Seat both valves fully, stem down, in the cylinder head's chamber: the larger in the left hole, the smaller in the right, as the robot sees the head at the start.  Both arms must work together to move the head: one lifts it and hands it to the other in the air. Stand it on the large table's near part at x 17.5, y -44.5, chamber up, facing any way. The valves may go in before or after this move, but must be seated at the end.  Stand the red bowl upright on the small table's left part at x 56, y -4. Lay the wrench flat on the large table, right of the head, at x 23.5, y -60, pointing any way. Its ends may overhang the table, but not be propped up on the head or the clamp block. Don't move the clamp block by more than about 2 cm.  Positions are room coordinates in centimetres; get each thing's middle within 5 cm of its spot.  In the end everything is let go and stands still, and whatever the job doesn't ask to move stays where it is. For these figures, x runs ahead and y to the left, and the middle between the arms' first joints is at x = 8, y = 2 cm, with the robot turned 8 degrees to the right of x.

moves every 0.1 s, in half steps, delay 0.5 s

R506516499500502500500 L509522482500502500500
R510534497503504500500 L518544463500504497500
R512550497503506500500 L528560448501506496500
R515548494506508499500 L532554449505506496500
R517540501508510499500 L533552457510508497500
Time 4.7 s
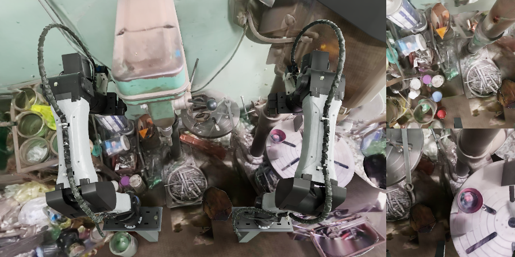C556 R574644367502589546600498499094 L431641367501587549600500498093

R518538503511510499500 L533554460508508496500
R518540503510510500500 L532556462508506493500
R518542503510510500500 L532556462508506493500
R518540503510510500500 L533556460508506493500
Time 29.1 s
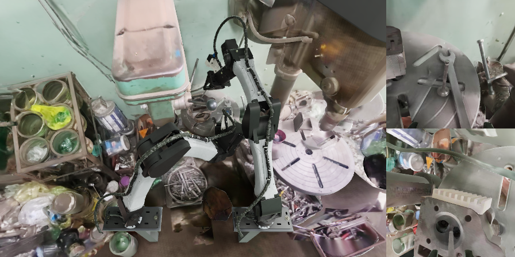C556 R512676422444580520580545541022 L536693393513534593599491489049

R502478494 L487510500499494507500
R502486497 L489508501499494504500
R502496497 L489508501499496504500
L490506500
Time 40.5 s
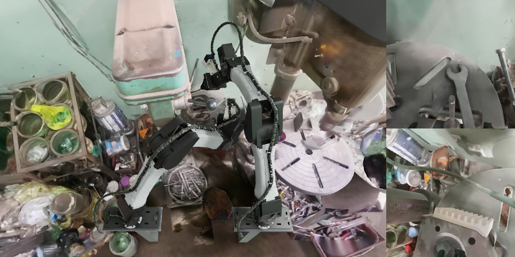C556 R510674426444575535580539545012 L536699410505535594600502495049

R512440501518498506500 L505520514500504500460
R504458501515498504500 L505516506500506500469
R501470498512498501500 L505514504498506499490
R501474498509498502500 L505514504
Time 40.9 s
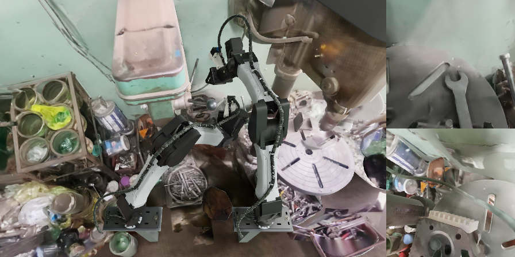C556 R516667428444572541581537546017 L536700414505535594600502494049

R502476497509498502500 L502516504
R501476496507498501500 L502514504
R511462493511498506500 L500492500498502493497
R522450492513500513500 L499472494497504485497
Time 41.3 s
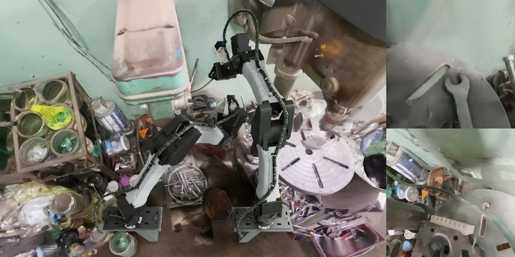C556 R517662429442568545580536548017 L537701415506535594600501494004

R528442484515500519500 L500450490497504478497
R532438479516502525500 L499430484496504472497
R525446474512502530506 L498432476497504462497
R516452469510502533506 L499450466496504454497
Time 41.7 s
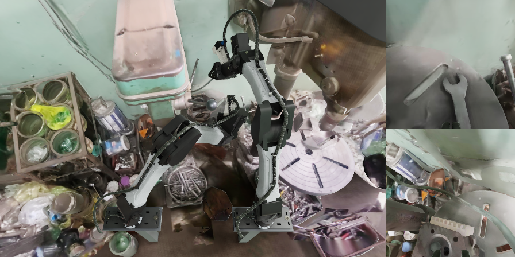C556 R517662429442568545580537548017 L537701415506535594600501493004

R511462466507502536505 L498474460494504449497
R513468464503502538500 L502486458493504447497
R514474463502502540500 L505478461496504444497
R515478461502504540500 L508466463498506438497
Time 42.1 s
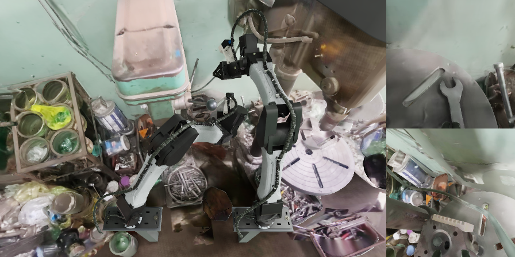C556 R522658426437561548577542548019 L537693414510535593599490493004

R519486456499504540500 L509454466500506434497
R520488458498506539500 L510452467500508434497
R515486458501504538506 L508454471500508434497
R510484455502502537506 L506456472500508434497
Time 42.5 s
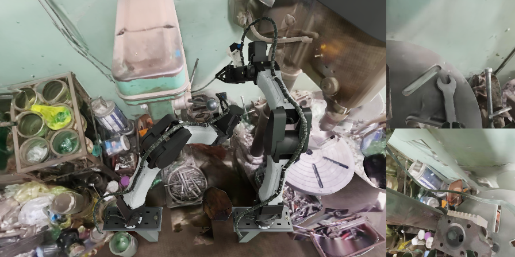C556 R524656420428550548570555547024 L535693409516536592595470495004

R511486453502500537505 L502456474499508436497
R516486454501500534500 L501456476499508436497
R520490455501500531500 L500452477500508434497
R520492455500500530500 L496452479500508434497
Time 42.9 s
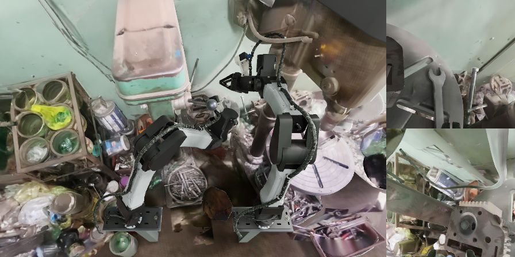C556 R528660413422540549560569539026 L534690404525532591584446496004

R521492453499500527505 L493450482499508436497
R524494450499500527505 L492450481499508436497
R528496451499500524500 L492446481500508434497
R531498450497500523500 L492448478500508434497
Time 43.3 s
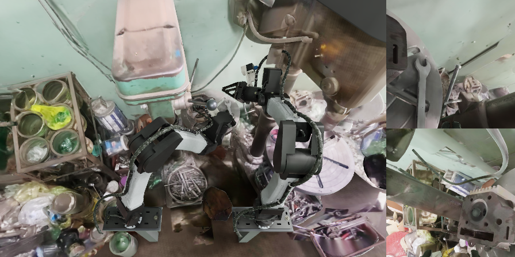C556 R531663405418529549549580534031 L534688400535527590567426496004

R534498450496500522500 L490448477499508436497
R536500447494500521500 L488448476499508436497
R536500447494502518506 L489446479499508439497
R532500452493500515506 L488448480501508443497
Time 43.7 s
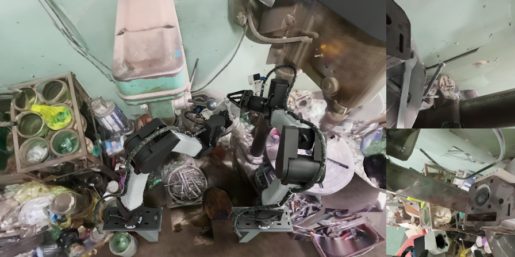C556 R535666398416520550538588528035 L533685398541519589545411499004

R525500458496500512500 L489452484501508450497
R513498470498498509500 L491458485503508464497
R509502472497498508500 L493462487503508470497
R508500473498498506500 L493466487504506472497
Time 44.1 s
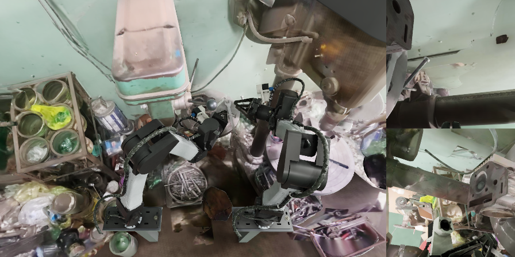C556 R542668391416515552529593521037 L531682395546511588520402501004

R510502475498500506500 L493470487504506475497
R510504475498500506500 L491472488503506477497
R510506475496500505500 L490476487502506478497
R510504477498500506500 L491478485503506480497
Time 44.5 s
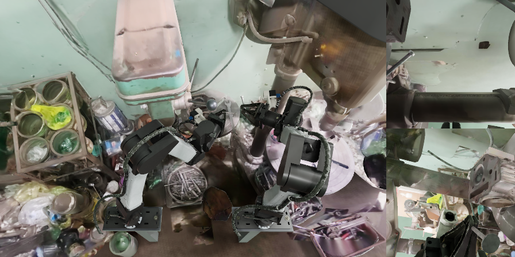C556 R546669387415512552524595518040 L531679394547504588502400503004

R510502475 L491478485502506481497
R504504478 L493478489502506484497
R501500483 L495482491504506488497
R495500486 L495484491505506491497
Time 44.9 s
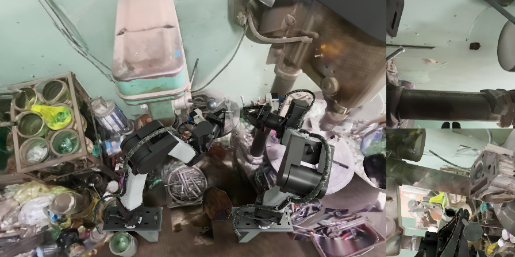C556 R548670385416511553522596515040 L530677394548500588493400503004

R497500488 L495484491505506494497
R497500488 L495488491504506495497
R497500488 L495490491502506497497
R497500488 L495490491502506497497
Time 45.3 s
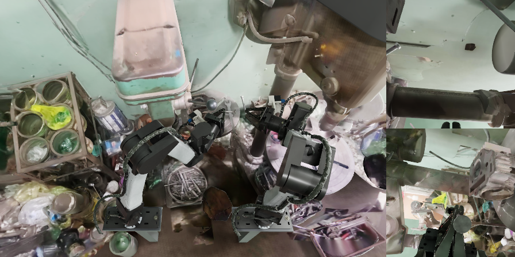C556 R549670384416510553520597514040 L530676393548498588488401504004

R497500488 L495490491504506495497
R497500488 L495490491502506497497
R497502490 L495490491502504497497
R499502494 L495490491502504497497
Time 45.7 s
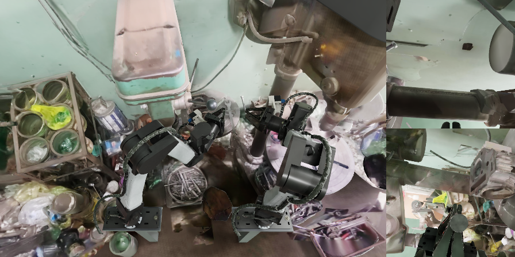C556 R549670384416510553520597514040 L530676393548497588486401504004

L495490491502504497497
L495490491502504497497
L495490491502504497497
L496488492504504495497
L499486494504504495497
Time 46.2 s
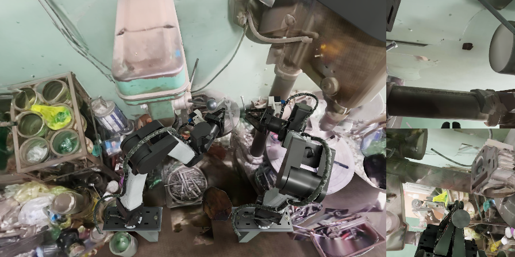C556 R549670382415509552520597515040 L530676393548497588486401504004

L500490497
L498494499
L498494499
L498494499
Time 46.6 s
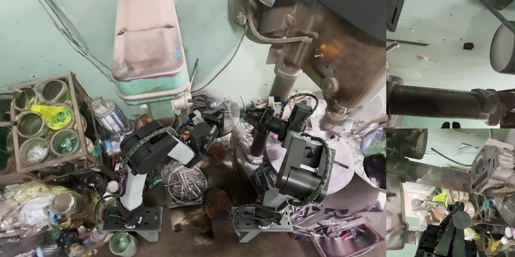C556 R549670382415509552520597515040 L529676393549497587486401504004

L498496499
L500496500
hold
hold
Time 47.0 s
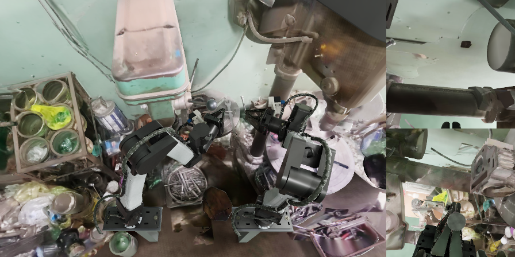C556 R549670382415509552520597515040 L529675392549496587485401503004

hold
R480504512
R460508525
R450510535
R454510543
R470508542497506500500
R478506538497508500500
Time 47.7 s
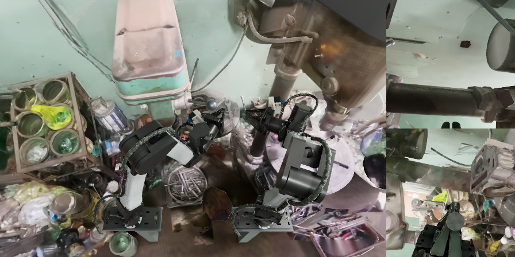C556 R549670382415509552520597515040 L529675392549495587485401503004

R486506532497508500500
R489504527497508500500
R494504524497508500500
R496504522497506500500
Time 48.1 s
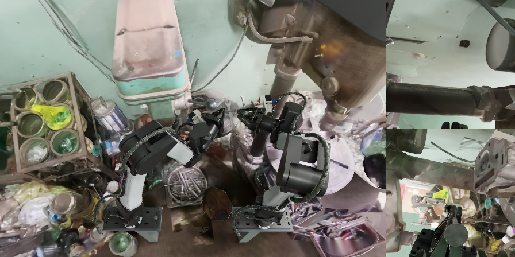C556 R540671385414509549519597516040 L529674392550495587485401503004

R497506520497504500460
R498506519497504500460
R498504516499504502482
R498502516500504500482
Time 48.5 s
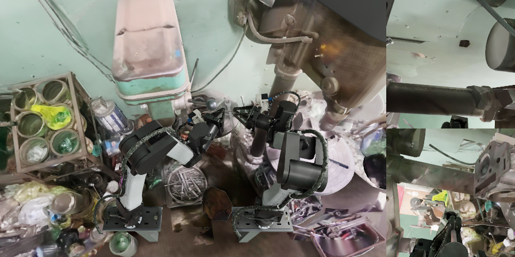C556 R538671387414509551520597516040 L529674392550495587485401503004

R498502516500504500482
R499502514 L501502498499500502527
R499502514 L501504498499500502527
R499502514 L501504498499500502519
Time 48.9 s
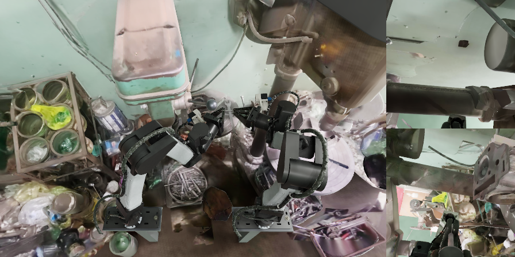C556 R538672387414509551520597515019 L529674392550494587484401503004

R499504514 L501504498
R499504514 L501504498
R499504514 L501504498
R521498522 L486508472500500503509
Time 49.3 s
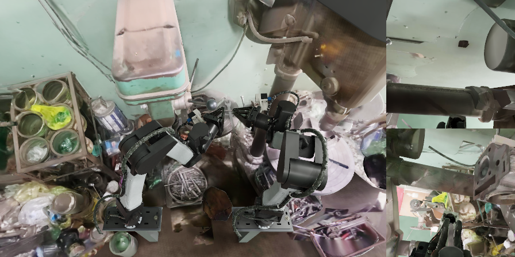C556 R538672388414509551520597516019 L529674393550494587484401502028

R541494529497504498490 L470510447499500504509
R539492528 L474506452500500503505
R522476520499504484490 L484498462503496510507
R498472506498504473490 L490498474502490520507
R483458499498508460490 L488512480500484536510
R475446496501512450490 L487526487496480548506
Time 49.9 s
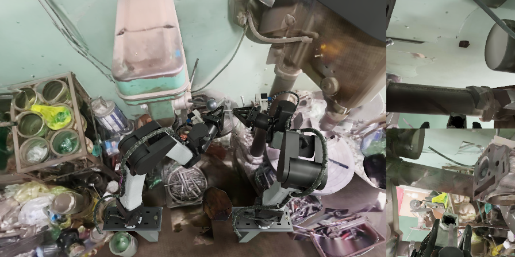C556 R540672389415510552520597514019 L526676390550497587486401504037

R472454494497514445490 L486540495493478558509
R478468493491518443490 L486548499491476564507
R482476494487520442490 L489546501493476565510
R486474495487522442490 L489538501493476565507
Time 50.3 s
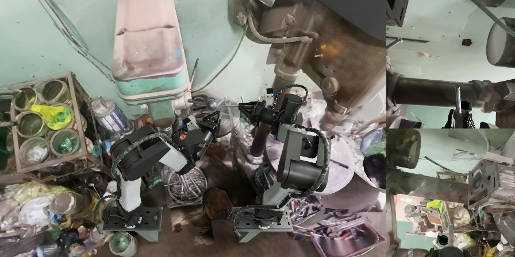C556 R543666392418517555529594515019 L524674384549498587491400503047

R489468494491522440490 L487536500493476565510
R492464491492522438490 L483536499493474565506
R495460491494524439490 L481536498493474565509
R497458490495524438490 L481536498494474566507
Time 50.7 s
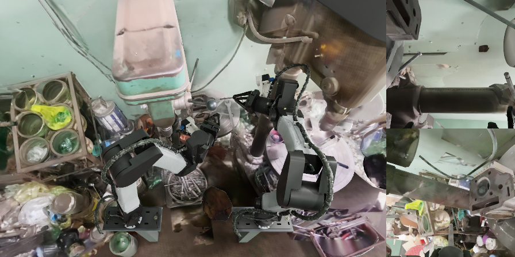C556 R536655391427535559553583516019 L522678382539511591515401506058

R501460493495524438490 L480538497493474568510
R504464495493526437490 L477544497492474569507
R507472498491526437490 L475552496489474573510
R508472496492528435490 L474554495489474573506
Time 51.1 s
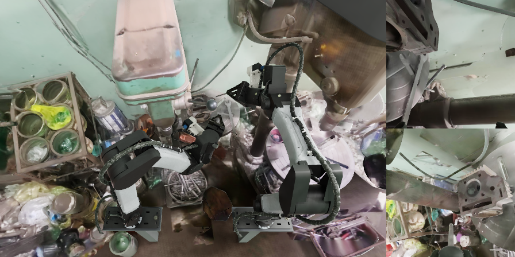C556 R530647391443554562574566511019 L521682382526522594540409511070

R511468496493528437490 L474554498491474574509
R512464491495528435490 L473550499491474574506
R523480493494524452490 L471552505491474574505
R532498492494520468490 L470550510491476574500
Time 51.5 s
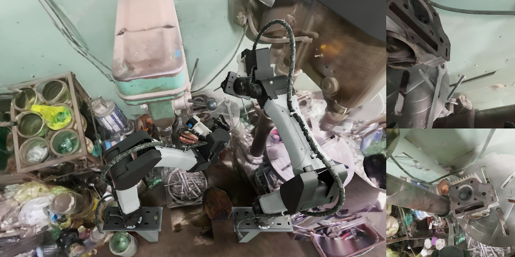C556 R525637389463565566589545507019 L520683382510529595560422517083

R537514491493518479490 L471550518492476575500
R530510498495514486490 L469552524492476575500
R519504502499510492490 L468548528492476572500
R515500504501508496490 L465542529494478566500
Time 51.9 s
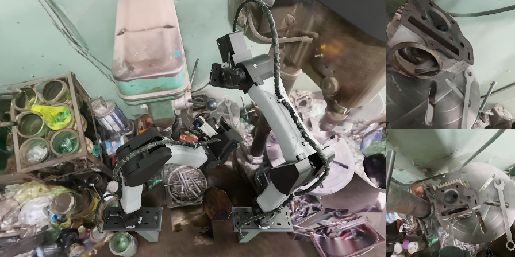C556 R520628390484571568598520502019 L518689383491533594576441527092

R511500506502508497490 L463532525495480559500
R511498506502508497490 L469522514496486548500
R511500506502508497490 L475520509497488543500
R509500505502508497490 L478518508497490540500
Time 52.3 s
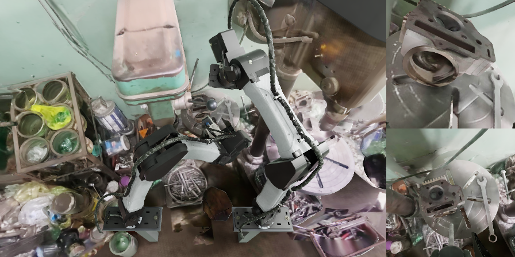C556 R523630388493574566599512497019 L518695387474531591586465536092

R509500505502508497490 L480520510498490539500
R509500505501508498490 L477522510498490539500
R511500506501508498490 L479522511498490539500
R509500505501508498490 L480522512498490539500
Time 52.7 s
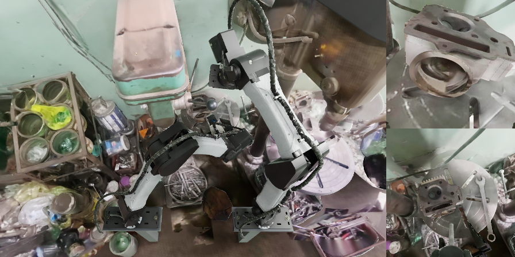C556 R523630388493574566599512497019 L516698391463528589588481543092

R508500506501506498490 L482518507497492533500
R508500506501506498490 L482514501498494529500
R508500506501506498490 L484510498499494524500
R508500506501506498490 L486508499500496520500
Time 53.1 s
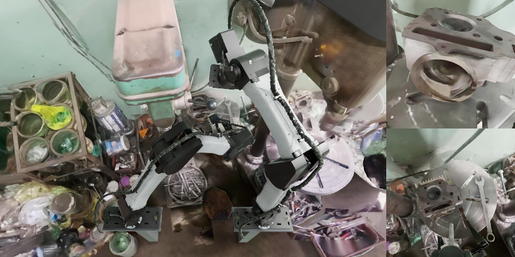C556 R523630388493574567599512497019 L515700392458525587588489545092

R509500505501506498490 L487508500501496518500
R506500505501506498490 L487510497501496518500
R506500505501506498490 L487510497501496518500
R505500504 L487510497501496518500
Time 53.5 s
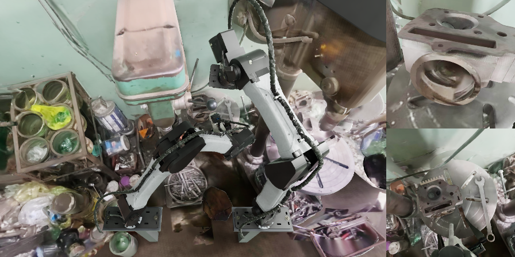C556 R523630388493574567599512497019 L514701394455524586588495547092

R505500504 L488510499501496518500
R505500504 L488510499501496518500
R505500504 L488510499501496516500
R503500502 L490508500501498511500
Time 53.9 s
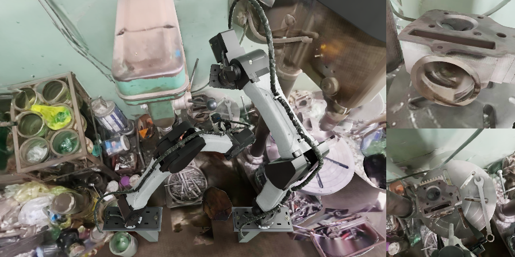C556 R524630388494574567599512496019 L514701394455524586588495547092

R503500502 L493506499501498511500
R505500504 L493506499500498510500
R505500504 L491506498500498510500
R503500502 L491508498500498510500
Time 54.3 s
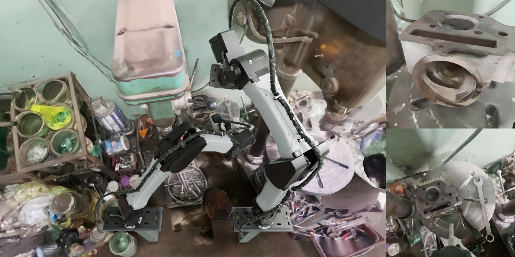C556 R524630388494574567599512495019 L514701393454522586588498548092

R503500502 L493506499500498510500
R505500504 L491506498500498510500
R503500502 L491508498500498510500
R503500502 L491508498500498510500
